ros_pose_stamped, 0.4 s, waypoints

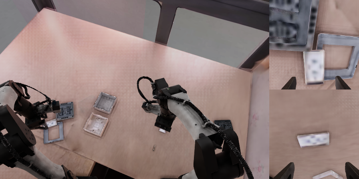R 267 -166 66, -4 -17 -98, 90 -42 4, 77. L 254 390 39, -14 -24 -96, -90 -37 22, 57. Camera 21 -5 839, 46 -1 -89, 2 -100 2
right_pose: {position: {x: 0.2667, y: -0.1657, z: 0.0656}, orientation: {x: 0.842, y: 0.533, z: -0.062, w: 0.061}}
right_gripper: {position: 0.0767}
left_pose: {position: {x: 0.2538, y: 0.3896, z: 0.0389}, orientation: {x: 0.826, y: -0.546, z: 0.008, w: 0.138}}
left_gripper: {position: 0.0571}

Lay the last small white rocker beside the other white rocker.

right_pose: {position: {x: 0.2269, y: -0.2842, z: 0.0876}, orientation: {x: 0.975, y: 0.223, z: -0.002, w: 0.020}}
right_gripper: {position: 0.0492}
left_pose: {position: {x: 0.2543, y: 0.3826, z: 0.0222}, orientation: {x: 0.828, y: -0.544, z: 0.022, w: 0.136}}
left_gripper: {position: 0.0579}
